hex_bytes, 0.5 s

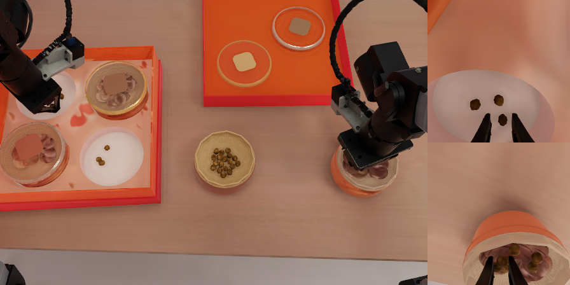R 255 677 257, 0 100 1, 92 0 38, 18. L -313 686 375, 6 100 7, 74 0 -68, 25. Camera 725, 0 92 39, 100 0 0

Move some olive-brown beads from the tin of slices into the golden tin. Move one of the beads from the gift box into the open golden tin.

8068097EB80A82C81CFFF800800800800800800FFF
